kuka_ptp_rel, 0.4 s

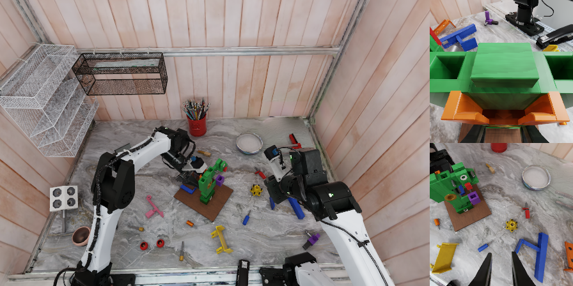R joints 12 49 63 -58 -10 -13, 234 -230 240, 59 31 -74, 47 -88 1, 20. L joints -28 132 112 -77 59 101, 305 -20 110, -49 -72 -50, -83 56 -1, 35. Camera -115 -55 858, 63 -1 -77, -3 -100 -1

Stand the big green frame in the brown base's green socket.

R: GRIP(19.6)
L: PTP_REL {A1 -0.12, A2 0.04, A3 -1.35, A4 1.64, A5 -2.10, A6 -0.99}
L: GRIP(19.5)
